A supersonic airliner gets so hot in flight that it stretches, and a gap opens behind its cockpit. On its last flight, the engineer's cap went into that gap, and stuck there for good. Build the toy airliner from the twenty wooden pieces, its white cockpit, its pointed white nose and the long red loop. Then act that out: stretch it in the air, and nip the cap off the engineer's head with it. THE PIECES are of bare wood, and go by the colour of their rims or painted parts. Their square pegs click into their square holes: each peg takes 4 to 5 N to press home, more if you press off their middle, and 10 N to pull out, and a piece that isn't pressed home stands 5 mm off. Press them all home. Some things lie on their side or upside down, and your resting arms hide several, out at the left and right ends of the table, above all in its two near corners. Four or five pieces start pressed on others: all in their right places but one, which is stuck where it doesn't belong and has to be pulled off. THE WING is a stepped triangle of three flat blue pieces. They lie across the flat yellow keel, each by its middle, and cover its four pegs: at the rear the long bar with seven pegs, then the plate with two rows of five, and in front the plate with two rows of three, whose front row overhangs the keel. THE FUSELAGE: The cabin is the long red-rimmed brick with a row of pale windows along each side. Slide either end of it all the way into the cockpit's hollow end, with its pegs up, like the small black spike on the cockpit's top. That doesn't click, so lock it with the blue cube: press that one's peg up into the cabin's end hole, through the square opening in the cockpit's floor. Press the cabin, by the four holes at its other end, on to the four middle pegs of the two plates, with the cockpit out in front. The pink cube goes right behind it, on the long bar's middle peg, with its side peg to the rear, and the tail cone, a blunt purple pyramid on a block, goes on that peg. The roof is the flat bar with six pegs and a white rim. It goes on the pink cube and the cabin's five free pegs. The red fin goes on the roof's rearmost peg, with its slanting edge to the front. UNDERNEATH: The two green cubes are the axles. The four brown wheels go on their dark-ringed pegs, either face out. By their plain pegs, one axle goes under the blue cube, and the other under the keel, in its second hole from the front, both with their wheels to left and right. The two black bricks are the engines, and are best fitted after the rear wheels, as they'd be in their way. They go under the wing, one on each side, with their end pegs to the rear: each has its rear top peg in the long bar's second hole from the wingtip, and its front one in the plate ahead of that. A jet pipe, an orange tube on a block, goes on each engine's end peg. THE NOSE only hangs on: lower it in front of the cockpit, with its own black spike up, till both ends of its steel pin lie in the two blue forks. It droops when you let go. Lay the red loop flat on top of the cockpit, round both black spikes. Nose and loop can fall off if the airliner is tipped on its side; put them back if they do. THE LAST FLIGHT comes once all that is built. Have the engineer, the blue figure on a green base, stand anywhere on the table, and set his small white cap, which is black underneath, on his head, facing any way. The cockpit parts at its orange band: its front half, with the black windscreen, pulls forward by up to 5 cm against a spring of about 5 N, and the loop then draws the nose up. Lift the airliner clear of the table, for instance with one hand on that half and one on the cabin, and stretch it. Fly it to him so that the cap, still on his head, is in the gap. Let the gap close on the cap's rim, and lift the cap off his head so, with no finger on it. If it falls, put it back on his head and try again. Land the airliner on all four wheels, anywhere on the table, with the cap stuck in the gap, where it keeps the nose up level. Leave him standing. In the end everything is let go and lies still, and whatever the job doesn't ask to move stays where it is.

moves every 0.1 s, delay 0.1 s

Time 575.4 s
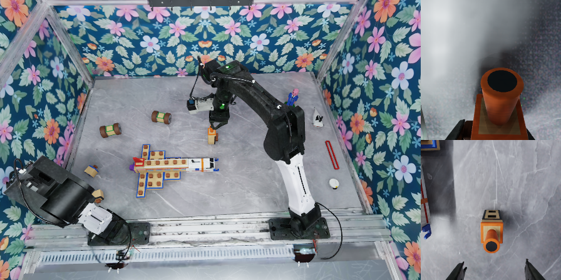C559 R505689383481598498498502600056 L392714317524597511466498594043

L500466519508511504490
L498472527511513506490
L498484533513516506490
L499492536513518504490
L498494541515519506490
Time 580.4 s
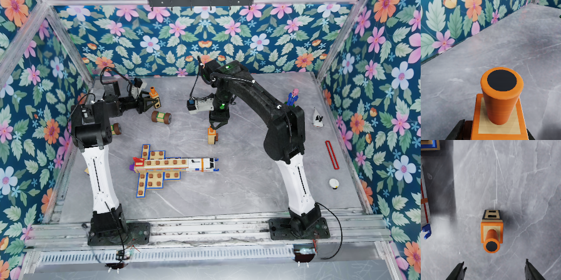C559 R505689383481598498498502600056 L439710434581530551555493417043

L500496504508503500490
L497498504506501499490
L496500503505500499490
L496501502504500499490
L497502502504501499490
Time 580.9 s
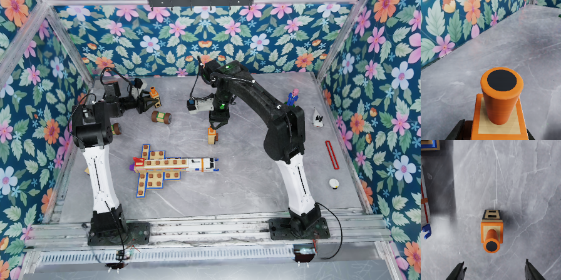C559 R505689383481598498498502600056 L439710434581529551554497416043

L497503502503501500490
L498503502
L498503501
L498503501
L497503501
L497503502
L497503501
L498503501
L498503501
L498503501
L497503501
L497503501
L499503501
L499503501
L499503501
L499503501
L499503501
L499503501
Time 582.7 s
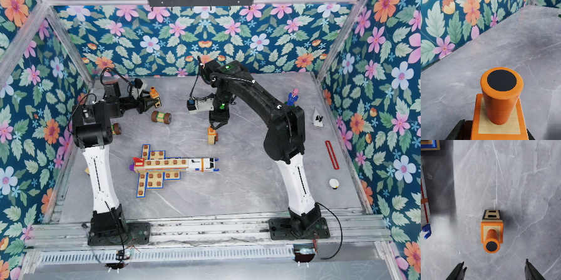C559 R505689383481598498498502600056 L440710435581528551554498416043

L499503501
L499502501
L499502501
L499502500
L499502500
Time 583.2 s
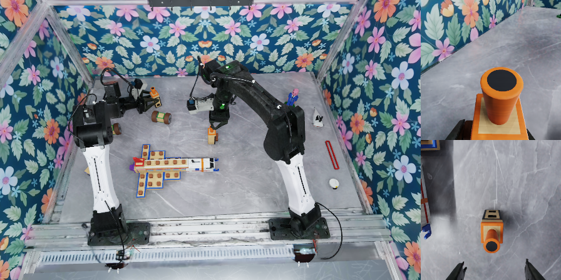C559 R505689383481598498498502600056 L440710435582527550553499415043

L499501500499499500522
L500500500500500500522
L500500500500499500520
L500496500
L499492501
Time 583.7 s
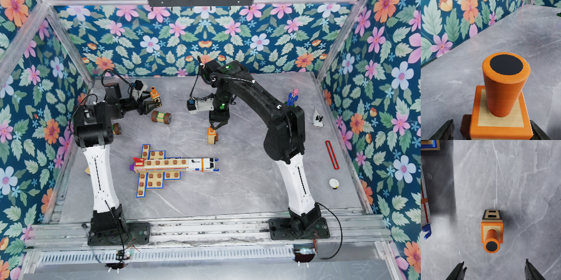C559 R505689383481598498498502600056 L440713434582527550553498415064

L499491501
L499491501
L500491501
L500491501
L500491501
L499490501
L499490501
L499490502
L500489502
L500489502
L500489502
L500489502
L499489502
L499490502
L499490501
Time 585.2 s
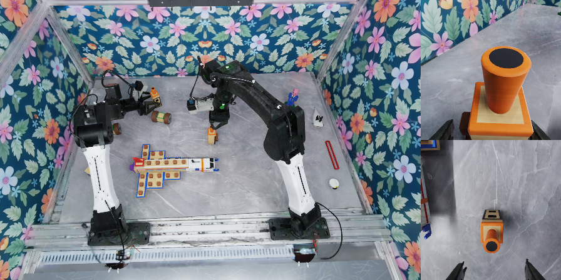C559 R505689383481598498498502600056 L440713434582528550553498415064

L500490501
L500490501
L500489502
L500489502
L500489502
L499489502
L499489502
R491494497502500503500 L495481500503501500500
R482487494503501506500 L492472498504501500500
R470487489504501508500 L486470494504501500500
R456487486505501510500 L480468491504500501500
R458490487504501509500 L482468491504501501500
R457494486503501509500 L483469490503499501500
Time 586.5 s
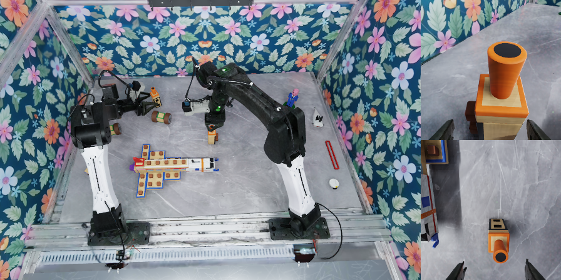C559 R499687379477597500497500600056 L436712433581529552554497416064

R459496486502502509500 L484471488500498502500
R456496484502503510500 L483472486498497502500
R463493488502502509500 L485473491500497502500
R462493486502502510500 L485473490497495502500
R461494485502503511500 L487474486494493502500
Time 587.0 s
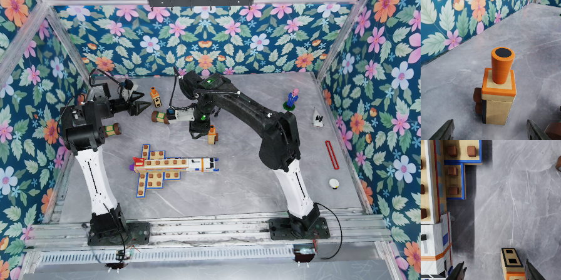C559 R485688372471596500496499600056 L431707429579531554558495418064

R457497480502502512500 L487473483490491502500
R463495485502502510500 L489474488493493502500
R462495484502502511500 L488474487493492502500
R462497483502502512500 L488478483491491502500
R459501478501502512500 L488480478488489503500
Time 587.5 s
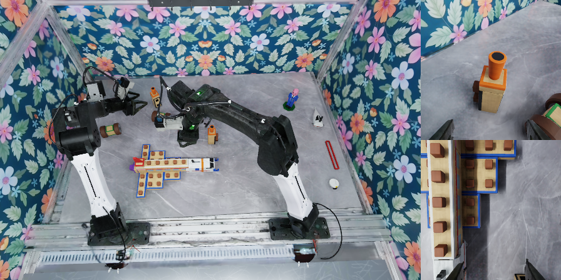C559 R474690364465594501497498600056 L428702424573538556564489424064

R465498482501501511500 L489479484492491502500
R463497482501501512500 L489478482492491503500
R464498481501502513500 L488481478490490503500
R462500476500502513500 L488483473488488503500
R462508475499501511500 L487481469487487504500
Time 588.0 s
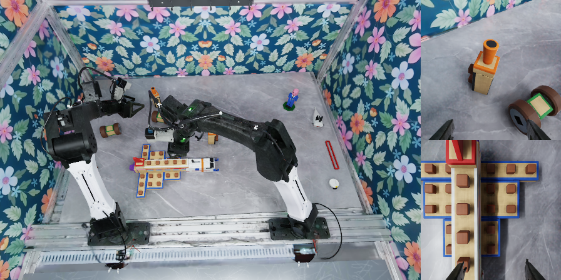C559 R465695355459591499496499600056 L425699416566548558572482433064

R464514478498501509500 L487482466487487504500
R469519484498501507500 L487484467487488504500
R477517494499502506500 L487488462486487504500
R482516500500502504500 L487491457485486504500
R486515502500502503500 L489493460486488504500
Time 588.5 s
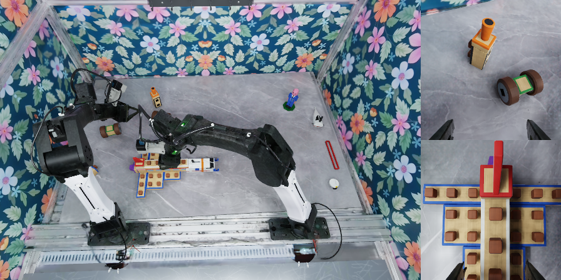C559 R457698347453588498496500600056 L422695404555560558581476447064

R487514502 L489492460486487504500
R488515501 L488493458485486505500
R489515500 L490495462487488504500
R490515500 L488493461486487505500
R491514499 L487492460484485506500
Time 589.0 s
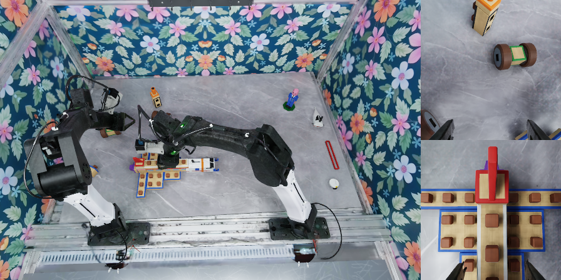C559 R456699347452588499497500600056 L420694390544572554589473463064

R491513499 L487487458483484508500
R491513499 L488481459483484509500
R491513499 L488481456483483509500
R491513499 L486481453482483510500
R492513499 L485481450482483510500
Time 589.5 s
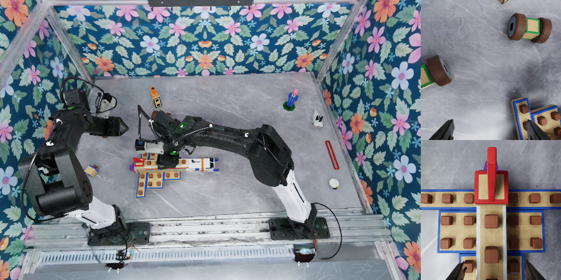C559 R456699347452587499497500600056 L416690376527585545596477485064

R491513499 L486480449482483511500
R491513499 L490484459486487508500
R492513499 L490484458487487509500
R491513499 L490485459488488508500
R492513499 L491483459489489509500
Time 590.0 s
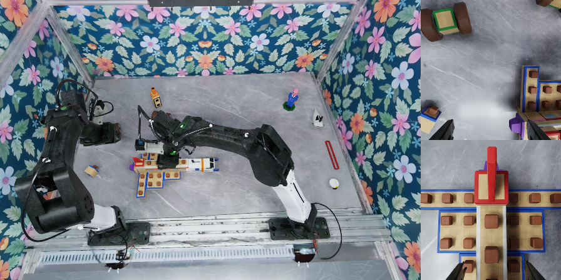C559 R456699347452587499497500600056 L412686361511594531599487505064

R492513499 L493484470493492507500
R492513499 L494488474493493506500
R492513499 L495493476493494504500
R492513499 L495494477493495504500
R493512498 L496493478494495504500
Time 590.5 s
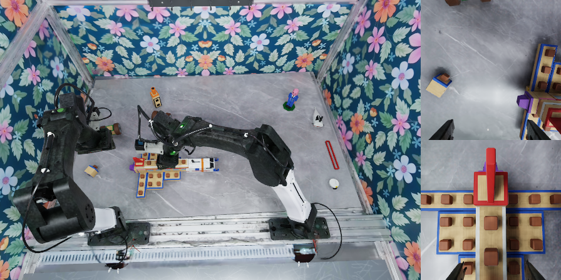C559 R455700348451587499497500600056 L409684352503598521599494514064

R495508499 L497493480495496503500
R497502500 L497493483496496503500
R498499501 L498493484496497503500
R499499501 L498492484497497503500
L498490483497497503500
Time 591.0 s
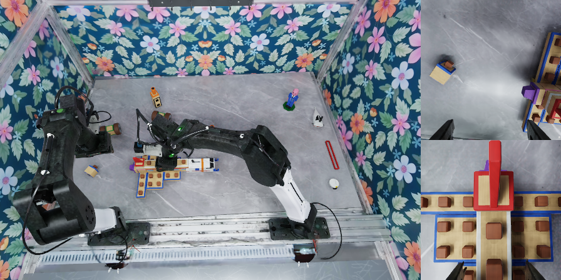C559 R454703347452587498497500600056 L409684348500599516598497518064

L498490484498497503500
L499491487498497502500
L499492490499498502500
L499492491
L499492492
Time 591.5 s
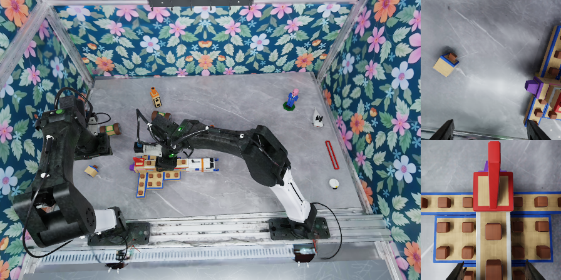C559 R454703347451587498497500600056 L408683345498599514598499519064

L499492493
L500492493
L500492493
L500492493
L499492493
L499492493
L500493494
L500494496
L500494497
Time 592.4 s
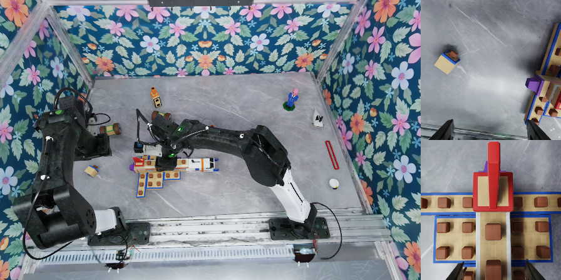C559 R454703347451587498497500600056 L408683344498599513598500520064

L499494497
L499494497
L499494497
L500494497
L500494497
L499494498
L499495498
L499495498
L500495499
L500495499
L500495499
L499495499
R496508498 L499495499
R494516496500500499500 L499496499
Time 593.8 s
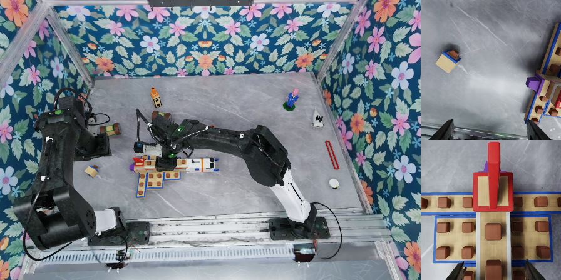C559 R454703347451587498497500600056 L408682344497599513598500520064

R492521495 L500497499
R494520496 L500497499
R492517500 L500497499
R491512504501500500500 L499497499
R488507506 L500497499
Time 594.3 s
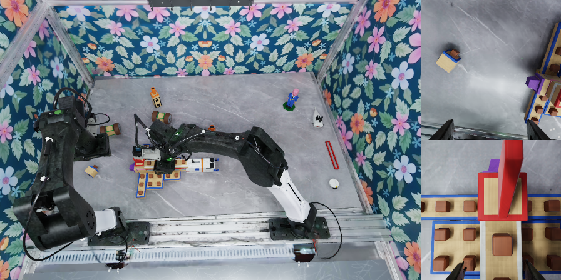C559 R452708346452588498497500600056 L408682344497599513598500520064

R491505505 L500497499
R492503503500499502500 L500498500
R493505502
R493508501
R493508501
